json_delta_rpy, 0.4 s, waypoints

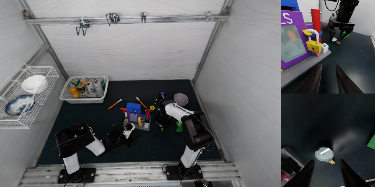R 285 -212 34, 4 0 -100, -59 -80 -2, 62. L 223 -36 58, 51 -81 -29, -83 -56 10, 33. Camera -138 -58 879, 65 -1 -76, -2 -100 -1

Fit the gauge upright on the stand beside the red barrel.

{"right": {"position": {"x": 12.6, "y": -9.2, "z": 13.4}, "rotation": {"roll": 12.1, "pitch": 17.8, "yaw": -2.7}, "grip": 0.70}, "left": {"position": {"x": 0.0, "y": 0.1, "z": -0.3}, "rotation": {"roll": 0.1, "pitch": 0.0, "yaw": 0.0}}}
